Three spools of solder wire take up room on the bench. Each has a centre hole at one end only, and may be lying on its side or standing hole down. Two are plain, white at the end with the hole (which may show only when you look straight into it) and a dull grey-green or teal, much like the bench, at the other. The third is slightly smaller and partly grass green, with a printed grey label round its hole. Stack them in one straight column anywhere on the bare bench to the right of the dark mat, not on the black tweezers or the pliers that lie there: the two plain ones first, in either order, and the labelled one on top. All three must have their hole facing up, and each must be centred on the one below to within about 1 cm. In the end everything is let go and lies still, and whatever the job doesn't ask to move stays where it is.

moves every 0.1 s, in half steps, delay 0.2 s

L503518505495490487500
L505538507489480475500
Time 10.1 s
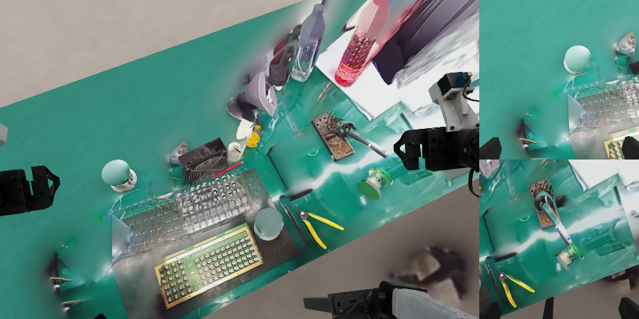C565 R584627316497588547600500508095 L407628296495587548599499513094

L507554514485472464500
L509560516482466457500
L512554519483464454500
L514548521485462454500
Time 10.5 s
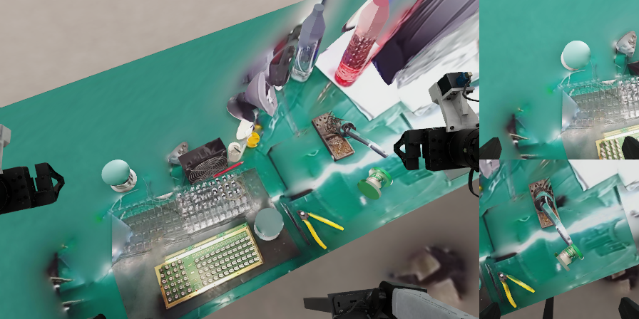C565 R584627316497588547600500508095 L407634297499590543597491522094

L514548521483462454500
L516548522483460456500
L515546524481460455500
L515546526479458455500
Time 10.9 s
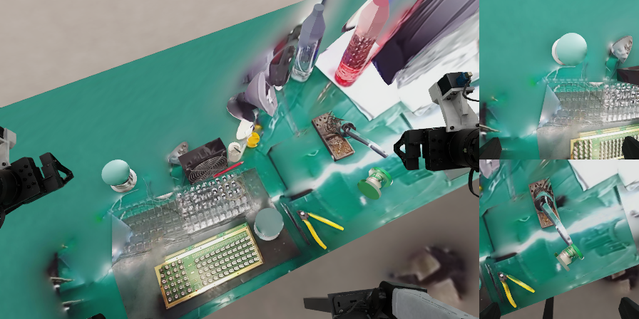C565 R584627316497588547600500508095 L409642300510593535588475540094

L513546527476458456500
L512544529476458456500
L511540533476458458500
L509536535478458459500
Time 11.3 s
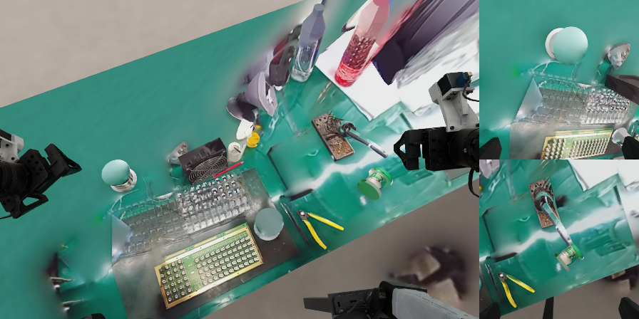C565 R584627316497588547600500508095 L410650305522594527573466559094

L508534539478456461500
L508534540475456462500
L507536542473456462500
L507540542471456461500
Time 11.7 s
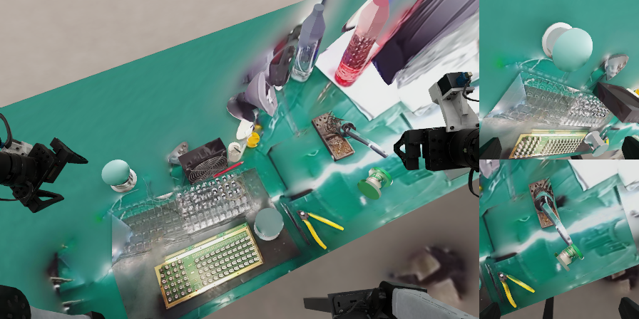C565 R584627316497588547600500508095 L411658311533592521554463576094

L508544540471456463500
L508546540469456463500
L508544540469460465500
L506540538472462468500
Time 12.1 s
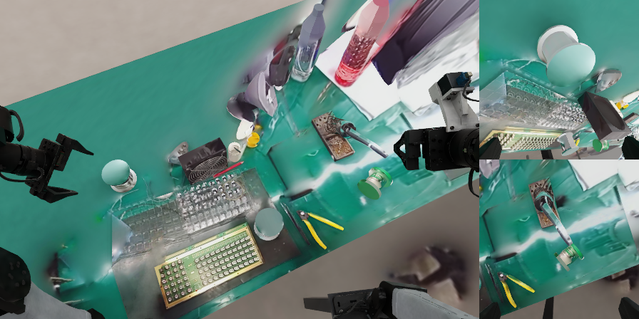C565 R584627316497588547600500508095 L411666318543589516532468589094

L506534528473468472500
L508526518477472475500
L507518514480476479500
L508514510484480480500
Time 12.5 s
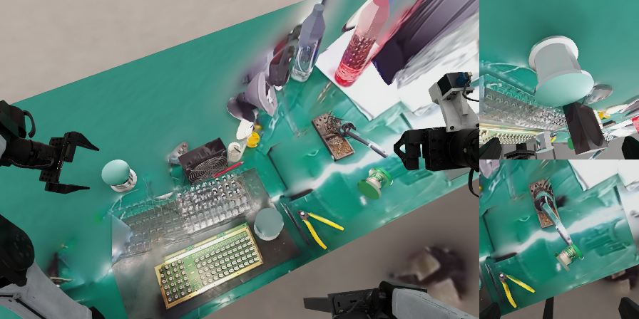C565 R584627316497588547600500508095 L411675325551585512513478597094

L507510508485484483500
L507510506485486485500
L507510506485486485500
L507510504485486485500
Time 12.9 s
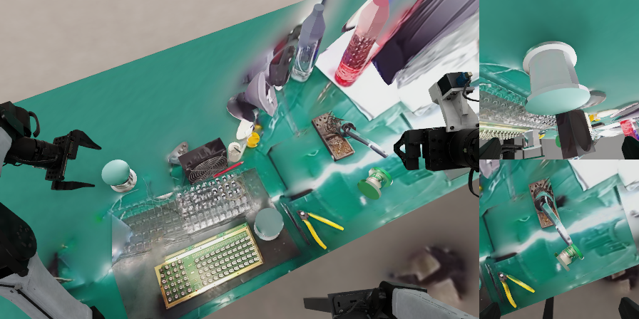C565 R584627316497588547600500508095 L411678327554583512506482598094

L508512502485488485500
L508506500489490485500
L509502498490492488500
L507496495492494490500
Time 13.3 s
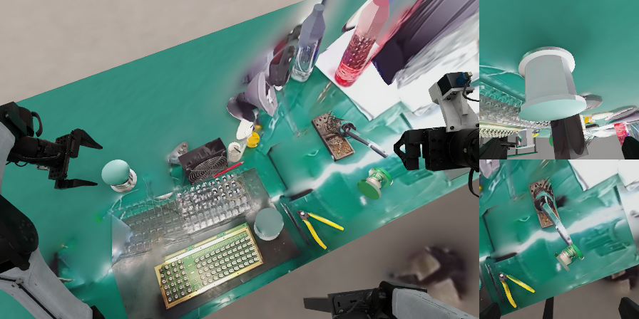C565 R584627316497588547600500508095 L411680329556582511501485599094

L508496493492494490500
L508496493492494490500
L508496493492494490500
L508496493492496490500
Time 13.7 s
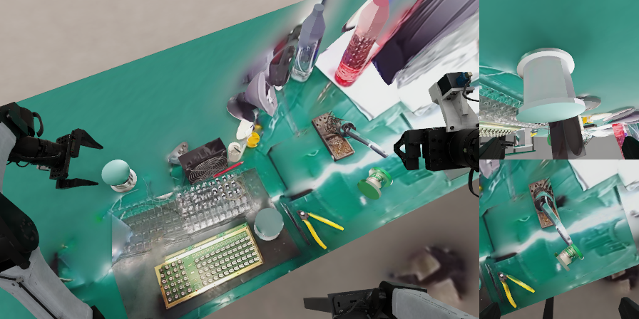C565 R584627316497588547600500508095 L411680329556582511500486599094

L508496491492496490500
L508496491492496490500
L508496491492496490500
L508496491492496490500
L508496491492496490500
L508496491492496490500
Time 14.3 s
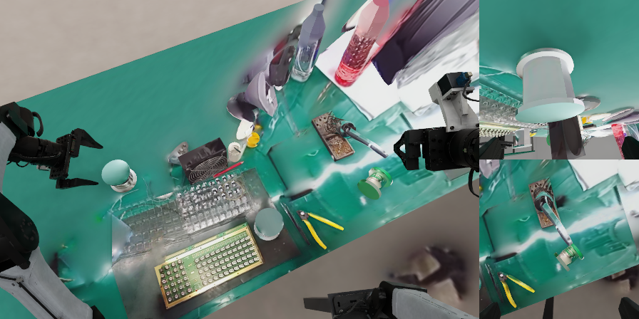C565 R584627316497588547600500508095 L411680330556582512500486599094

L506498491491498492500
L504498491493498494500
L504498493
L504498493
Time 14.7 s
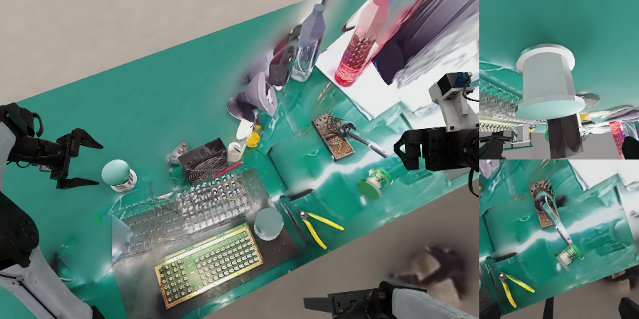C565 R584627316497588547600500508095 L412680330559580511498488599094

L504498493
L503498495
L501500494
L501500494
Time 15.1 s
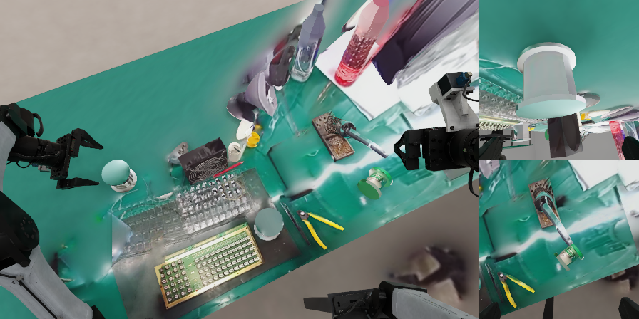C565 R584627316497588547600500508095 L412680329559580510498489599094

L501500496
L501500496
L503500496
L503500496
L513516495495502497500
L524530495489506496500
L532542492487508493500
L537544491485508493500
L539536492487510495500
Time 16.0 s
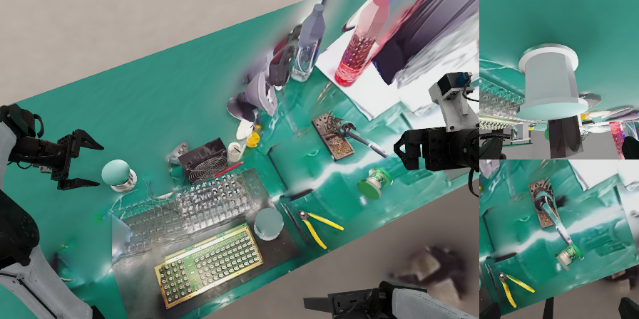C565 R584627316497588547600500508095 L412681329560580509498491600094

L530522494493508496500
L524518493493506496500
L520518492493506496500
L522518492493506496500
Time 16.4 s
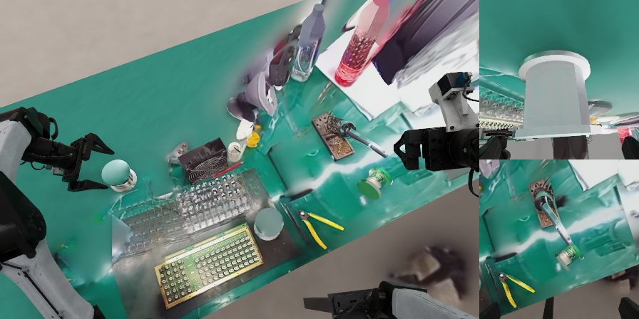C565 R584627316497588547600500508095 L416686329562578503501496600094

L524520493493506496500
L526518493493506496500
L526516493492506498500
L522514492494506499500
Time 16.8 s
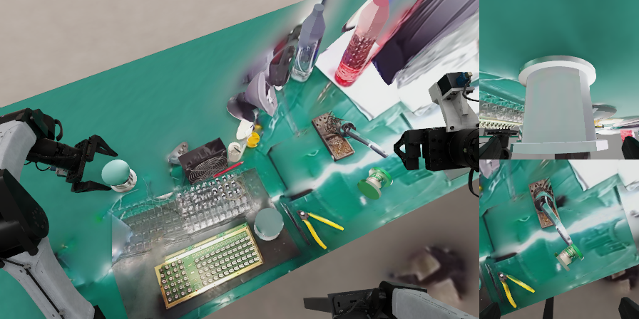C565 R584627316497588547600500508095 L418689328563578500502498600094

L516510493494504499500
L512508492
L509508494
L509506494
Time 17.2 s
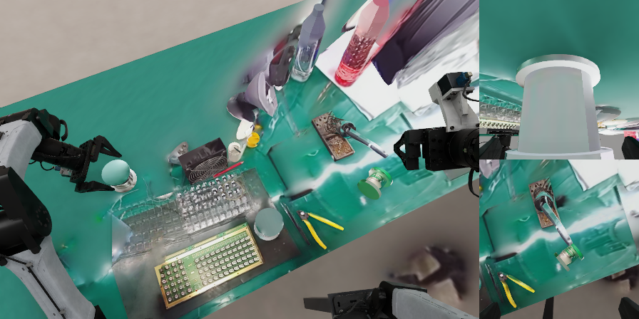C565 R584627316497588547600500508095 L419690328563578498504499600094

L509506494
L509506494
L509506494
L509506494
L509506494
L509506494
L509504494
L508504493
L503502495
L501502494
L501502494
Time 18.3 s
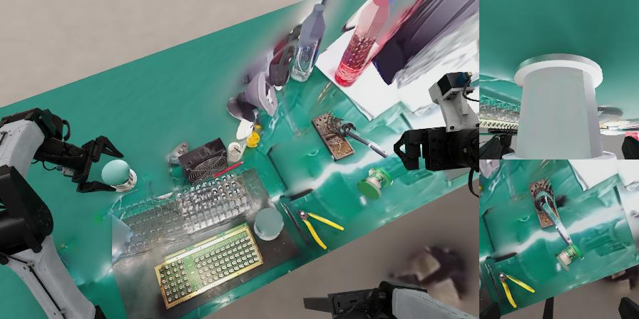C565 R584628316497588547600500508095 L420690328563577497505500600094

L501502494
L501502494
L501502494
L501502494
L501502494
L501502494
L501502494
L501502496
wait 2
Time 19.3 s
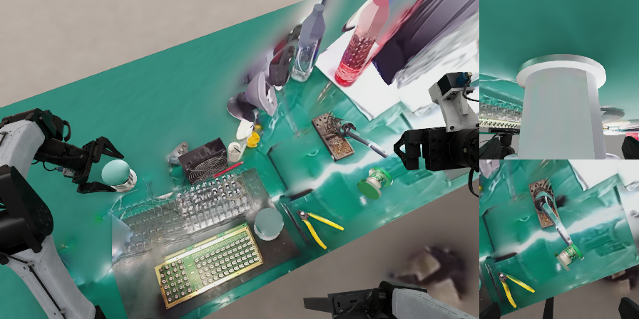C565 R584628316497588547600500508095 L420691328564577497505501600094

L500500498500500500460
L500500498500500500460
L500500498500500500460
L500500498500502500460
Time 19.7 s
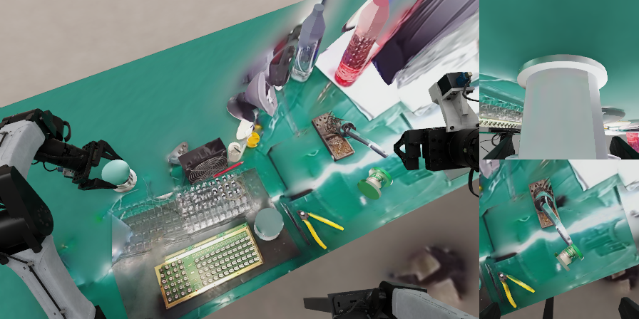C565 R584628316497588547600500508095 L420691328564577496504501600075

L500500498500502500460
L500500498500502500460
hold
hold
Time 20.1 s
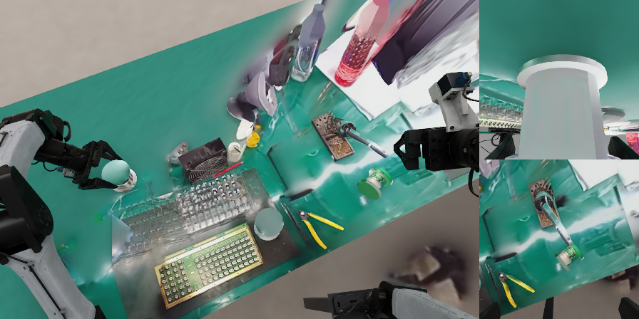C565 R584628316497588547600500508095 L421691328564577496504501600074

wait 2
L504468501506500499490
L509436504513498497490
L508432500510502510490
L505428495507506524490
L499432494502508537490
L491436494498508547490
L480444498497506553490
L469446504498504557490
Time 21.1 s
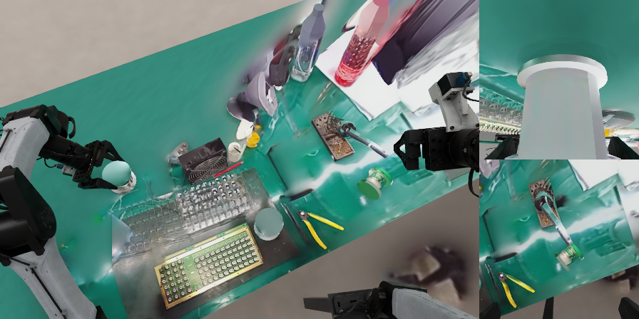C565 R584628316497588547600500508095 L422690326555583491510505599074

L461442508502502560490
L454444507503500562490
L449444510507500565490
L445444511508498567490
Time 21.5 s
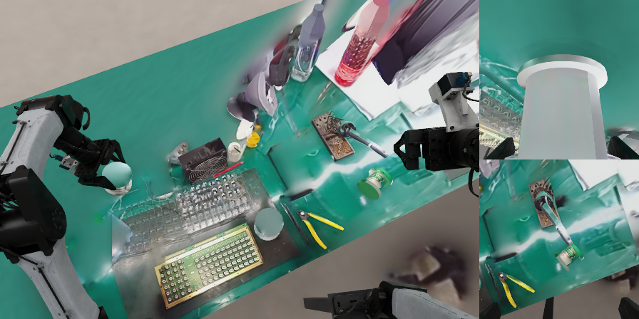C565 R584628316497588547600500508095 L421689325534592481515514598074

L439444516514498570490
L436444521518498571490
L435444527524498572490
L436440532528498571490
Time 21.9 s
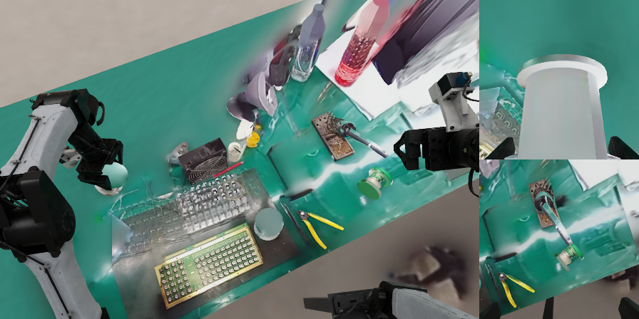C565 R584628316497588547600500508095 L418690324508597477514522596074

L440440534534498570490
L439438538539498569490
L440436541543496568490
L442430545549496569490
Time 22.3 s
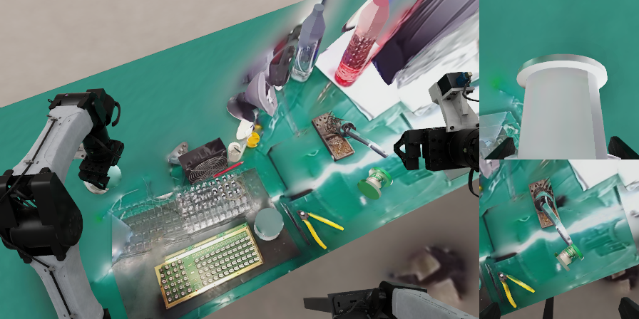C565 R584628316497588547600500508095 L414691324480596479512524596074

L443426547553496570490
L445422548557496571490
L447418548561496570490
L449412547563496570490
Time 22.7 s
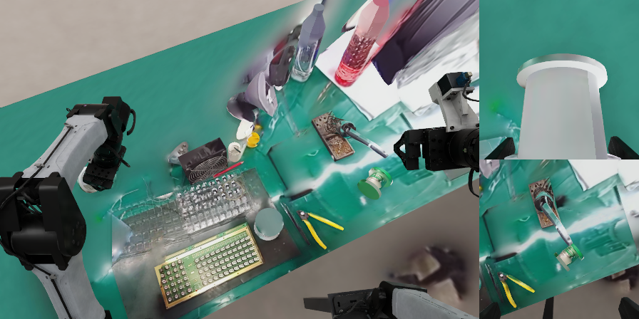C565 R584628316497588547600500508095 L410692324454588488508518598074

L452408545565496569490
L456404544567496569490
L460428543553496558490
L464452544541496549490
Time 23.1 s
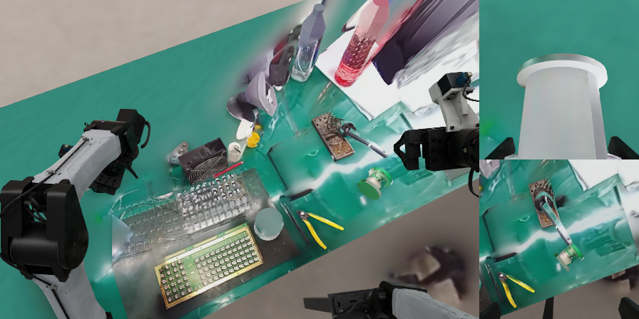C565 R584628316497588547600500508095 L407693324436577499508508599074

L468464544531496539490
L469480539520496533490
L473484531515498528490
L475476532515498526490
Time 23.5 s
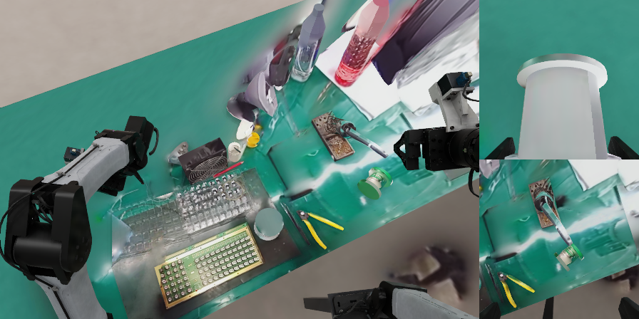C565 R584628316497588547600500508095 L405694326427568504507502600074

L476468536519498524490
L480474535518498520490
L483480533517498516490
L488484530516498512490
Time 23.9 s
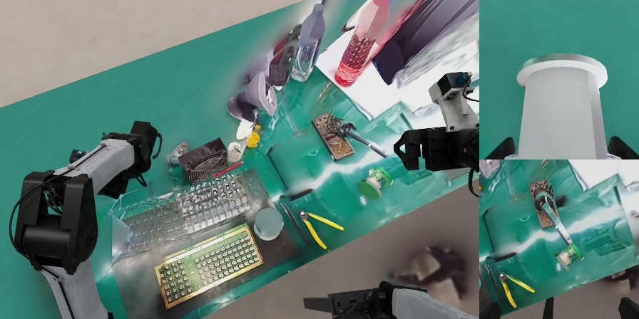C565 R584628316497588547600500508095 L404698325424565502507506600074

L490490529515498507490
L490490527515498507490
L493496525513498505490
L495502523514498503490
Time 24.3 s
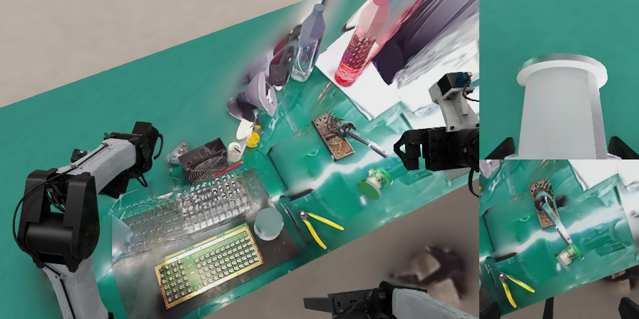C565 R584628316497588547600500508095 L404698325423564501507507600074

L495506523512498502490
L495506523512498502490
L495506523512498502490
L495506523512498500490
L495506523514498501490
L495506523514498501490
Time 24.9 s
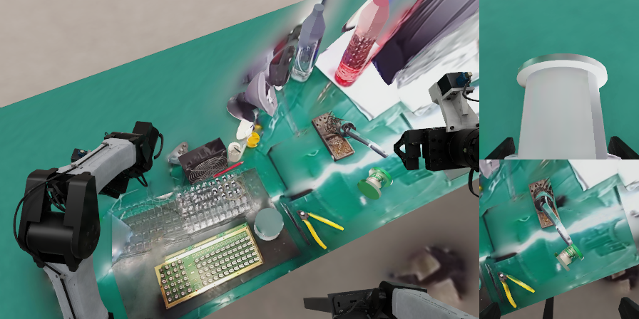C565 R584628316497588547600500508095 L404698325423564501507507599074

L495506523514498501490
L495506523512498500490
L497506524514498501490
L499506524514498501490
L499506524512498500522
L497506524512498500522
L497506522514498501520
L497494522514498501500
L498486520514498501500
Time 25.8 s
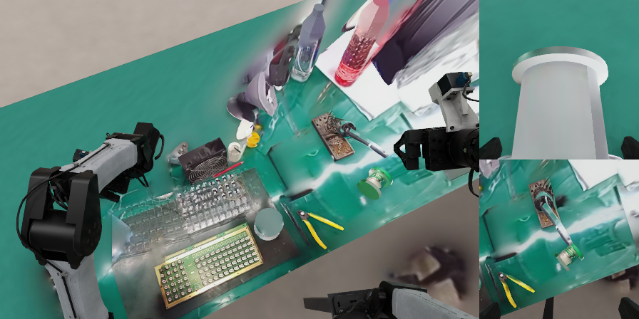C565 R584628316497588547600500508095 L404701326423564501507508599094

L496486518512498500500
L503464517517500497500
L507444518522502494500
L495448515514498482500
L481452514508494469500
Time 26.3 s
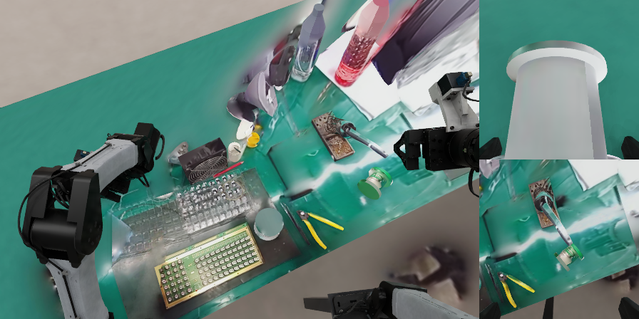C565 R584628316497588547600500508095 L404701326423564501507507600094

L473464513500492459500
L465472509495492454500
L472472506496494452500
L480470506496498450500
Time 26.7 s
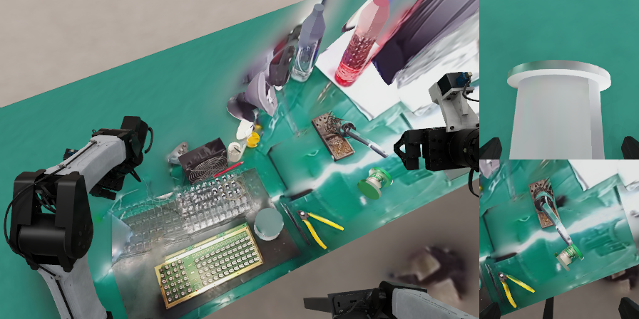C565 R584628316497588547600500508095 L401700326435576496503507600094

L484468507498500449500
L484464509503500447500
L484462509505500448500
L486460507507502446500
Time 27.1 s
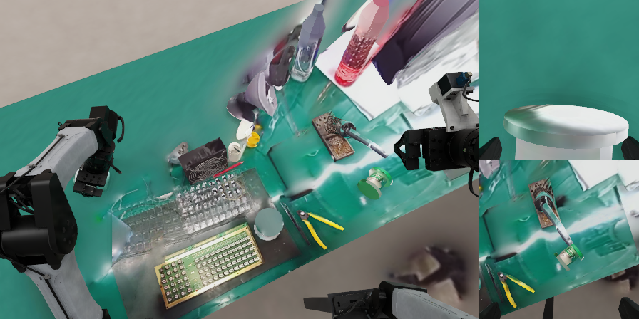C565 R584628316497588547600500508095 L398699326454588490501512599094

L488456510511504447500
L488454508513504448500
L490450510517504448500
L489446512521504449500
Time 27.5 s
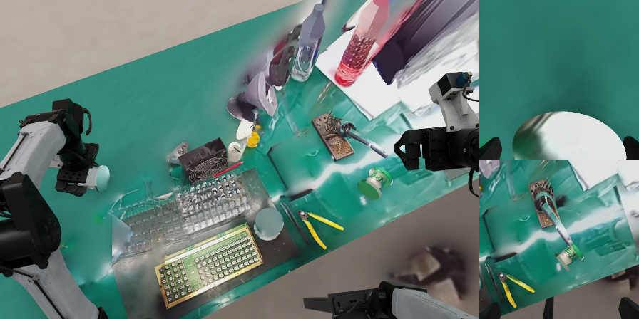C565 R584628316497588547600500508095 L394696325479597490502511599094

L487442514525504450500
L487440514527504450500
L485436515530504453500
L485434515534504454500
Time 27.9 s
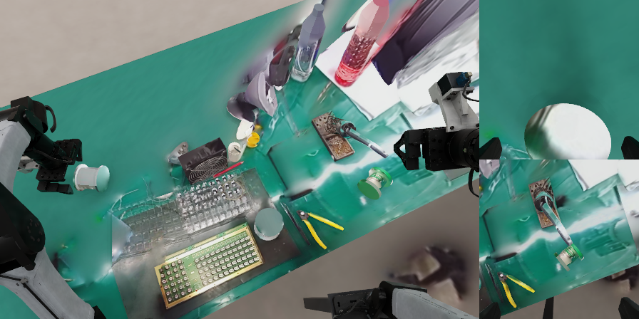C565 R584628316497588547600500508095 L391690326504600497502502600094

L493452513525504466500
L502466511519504479500
L508480512512506490500
L507484514509504496500
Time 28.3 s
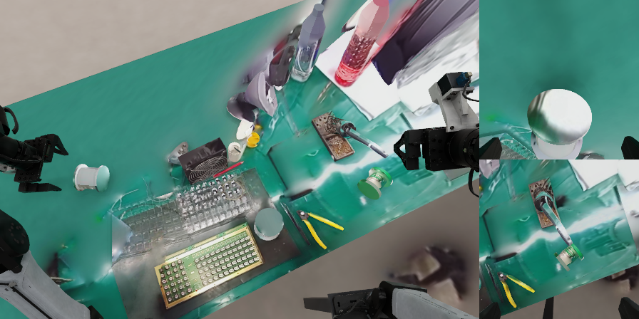C565 R584628316497588547600500508095 L387683326523597509500491600094

L501484513508504500500
L500486512508502500500
L499484514508502502500
L497484514508502502500
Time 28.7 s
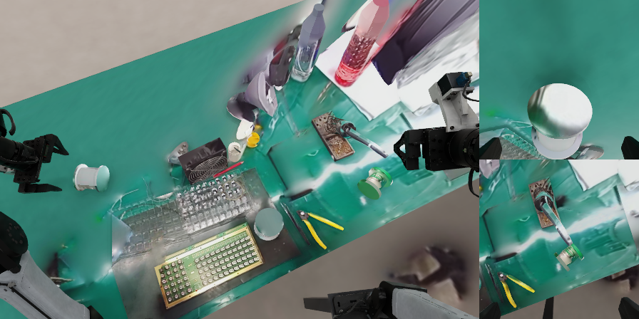C565 R584628316497588547600500508095 L388683326526596510501490599094

L497486514508502502500
L497486514508502502500
L497484514508502502500
L497484514508500502500
L497484514508500502500
L497484516508500502500
L497484516508500502500
L497484516508500502500
L497484516510500502500
L497482516510500502500
L497484514508500502500
L495484513508500502500
L495484513508500502500
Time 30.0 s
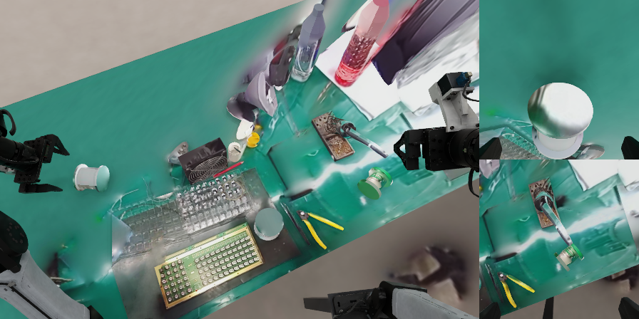C565 R584628316497588547600500508095 L388683326527596509501490599094

L496486511508500502500
L498486510508500502500
L496488509508502502500
L496488509507500504500
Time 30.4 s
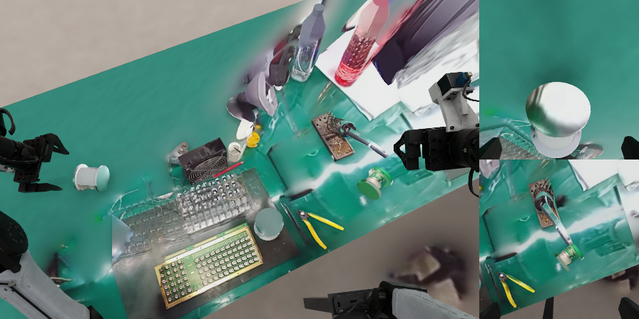C565 R584628316497588547600500508095 L388682326527596510501489599094

L504510511502502500500
L512530513496504497500
L518548512491506494500
L518552510491506494500
L514538509495504497500
L506514509
L504508511502502500500
